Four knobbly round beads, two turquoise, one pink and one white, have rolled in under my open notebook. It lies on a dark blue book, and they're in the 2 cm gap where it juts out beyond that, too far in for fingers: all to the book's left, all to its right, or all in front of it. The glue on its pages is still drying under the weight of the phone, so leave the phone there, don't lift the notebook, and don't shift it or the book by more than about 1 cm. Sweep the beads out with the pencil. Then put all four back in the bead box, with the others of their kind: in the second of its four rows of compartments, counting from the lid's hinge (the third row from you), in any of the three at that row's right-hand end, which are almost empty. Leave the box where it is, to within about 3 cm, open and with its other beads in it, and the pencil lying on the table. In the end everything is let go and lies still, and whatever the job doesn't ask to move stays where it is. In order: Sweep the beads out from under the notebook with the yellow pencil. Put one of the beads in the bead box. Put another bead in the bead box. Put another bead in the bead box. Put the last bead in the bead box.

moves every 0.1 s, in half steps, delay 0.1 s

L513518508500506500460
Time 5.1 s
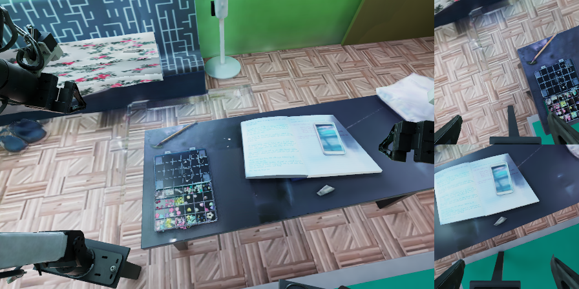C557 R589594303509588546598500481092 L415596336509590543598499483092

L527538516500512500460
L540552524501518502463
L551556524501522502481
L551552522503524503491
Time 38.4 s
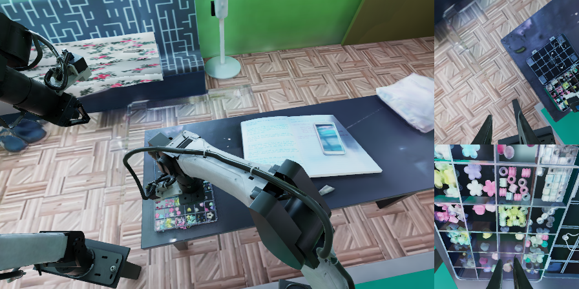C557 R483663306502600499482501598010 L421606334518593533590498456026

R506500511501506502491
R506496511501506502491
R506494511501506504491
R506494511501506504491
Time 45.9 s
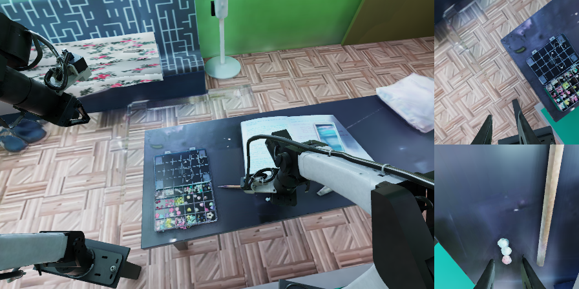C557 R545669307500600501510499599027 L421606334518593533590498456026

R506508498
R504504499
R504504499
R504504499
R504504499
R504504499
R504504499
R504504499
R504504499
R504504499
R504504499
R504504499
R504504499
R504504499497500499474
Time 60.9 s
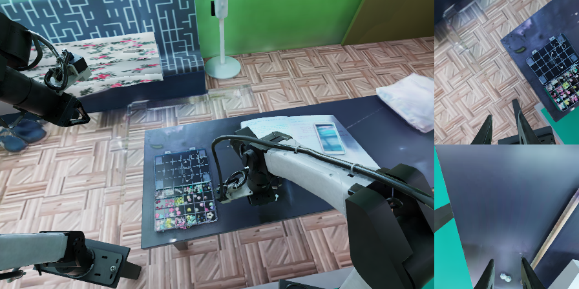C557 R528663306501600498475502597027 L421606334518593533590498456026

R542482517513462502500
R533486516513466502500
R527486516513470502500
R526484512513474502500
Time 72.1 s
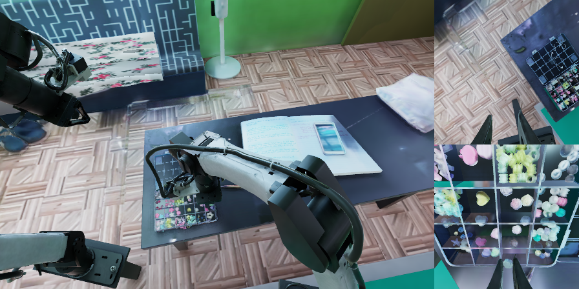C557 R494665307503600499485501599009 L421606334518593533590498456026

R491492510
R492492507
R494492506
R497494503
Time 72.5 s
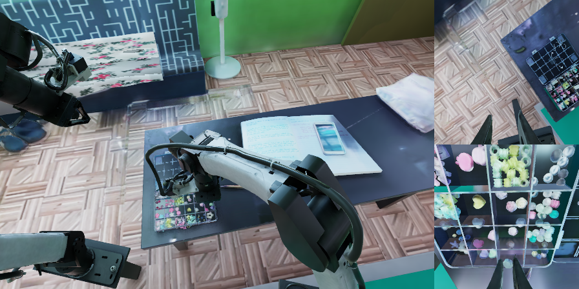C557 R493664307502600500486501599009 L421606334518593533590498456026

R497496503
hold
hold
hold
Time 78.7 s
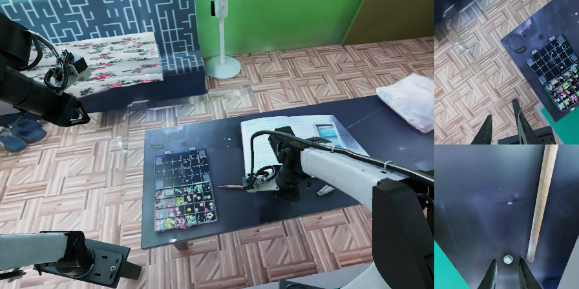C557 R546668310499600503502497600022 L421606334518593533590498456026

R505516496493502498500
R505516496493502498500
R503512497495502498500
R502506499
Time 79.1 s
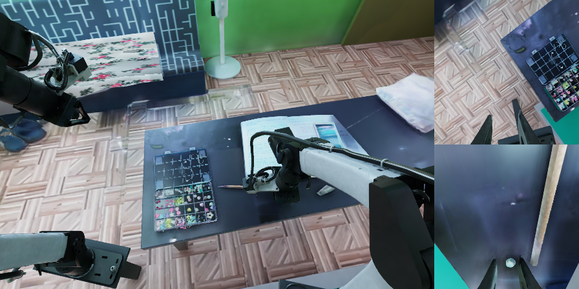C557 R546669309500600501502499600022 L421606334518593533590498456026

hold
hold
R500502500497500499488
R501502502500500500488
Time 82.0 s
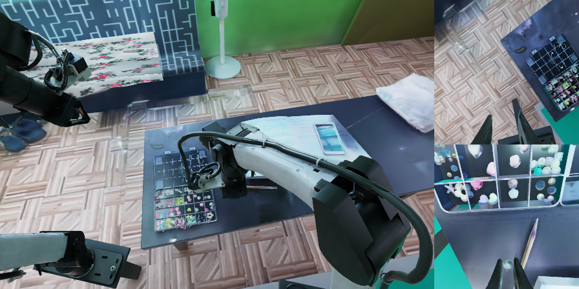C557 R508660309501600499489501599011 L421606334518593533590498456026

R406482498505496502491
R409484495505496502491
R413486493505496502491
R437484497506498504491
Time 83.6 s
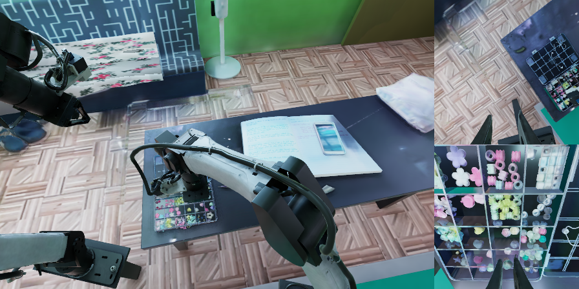C557 R486664308502600499485502599011 L421606334518593533590498456026

R497494499
R497494499
R497494499
R497492499
R498492501
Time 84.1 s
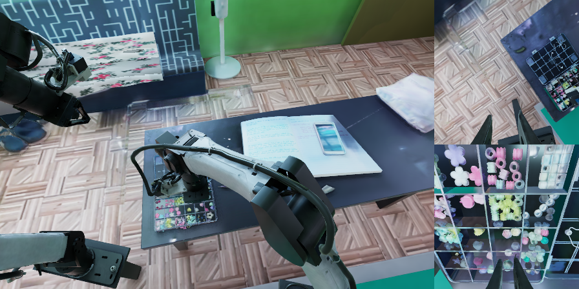C557 R486665307502600498485502599011 L421606334518593533590498456026

R498490501
R498492501
R498490501
R498490501
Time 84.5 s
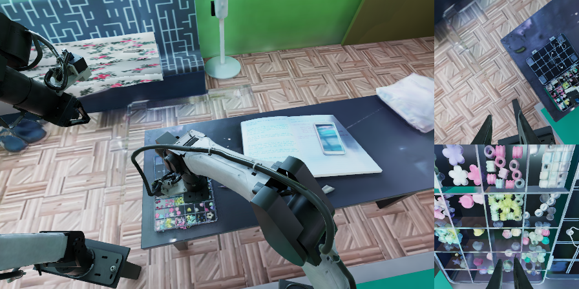C557 R486665307502600498486502599011 L421606334518593533590498456026

R496490501
R498490501
R496490501501500504514
R496490501501500504505
R498492501
R500494500
hold
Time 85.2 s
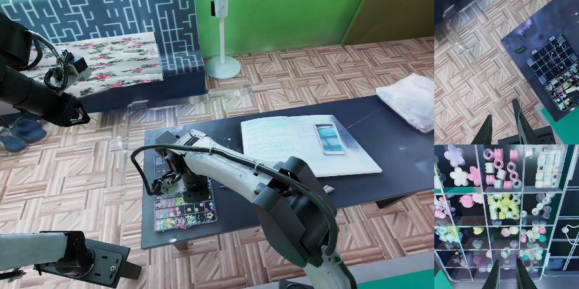C557 R486664308501600500486501599016 L421606334518593533590498456026

hold
hold
R500476500
R500450500
R497416503
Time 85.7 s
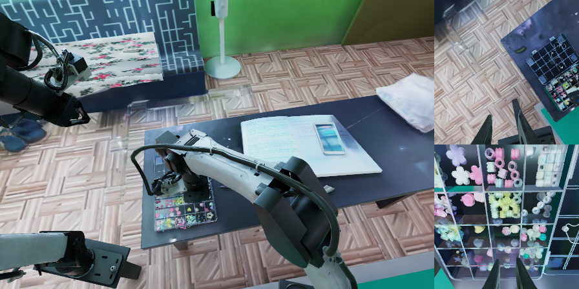C557 R487663307502600499486502599016 L421606334518593533590498456026

R489388510506500506500
R502378499507500508530
R519382482507500508530
R516422486506500506515
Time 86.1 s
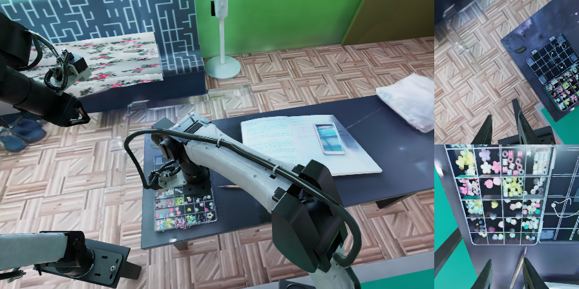C557 R489648305503600498486502599038 L421606334518593533590498456026

R503458497504500505500
R498492501
R497504503
R495504504
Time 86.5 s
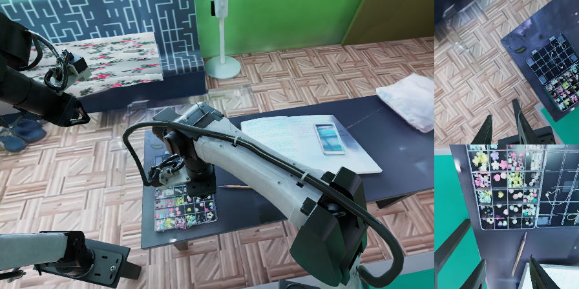C557 R490639304500600501486499599045 L421606334518593533590498456026

R495504504
R495506504
R497510503
R498512501
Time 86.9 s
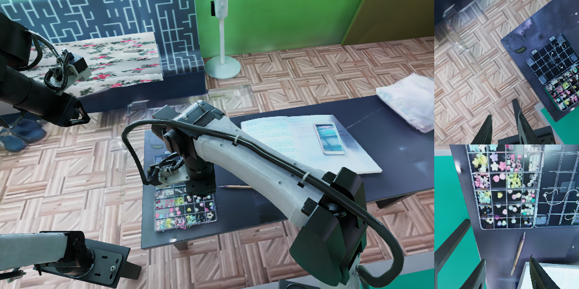C557 R490638304499600501486499599045 L421606334518593533590498456026

R500510500
R500504500
hold
hold
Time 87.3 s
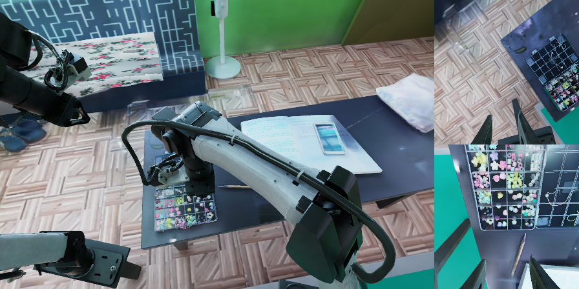C557 R490640304501600500486500599045 L421606334518593533590498456026

hold
hold
hold
hold
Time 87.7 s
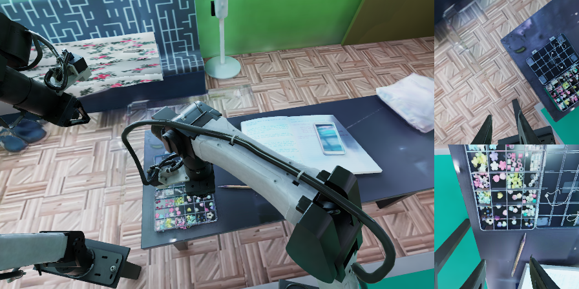C557 R490640304501600500486500599045 L421606334518593533590498456026

hold
hold
hold
hold
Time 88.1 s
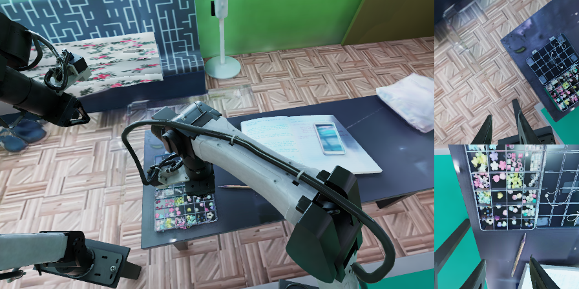C557 R490640304501600500486500599045 L421606334518593533590498456026

hold
hold
hold
hold
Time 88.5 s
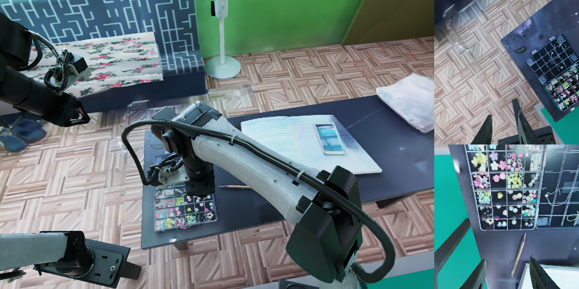C557 R490640304501600500486500599045 L421606334518593533590498456026

done
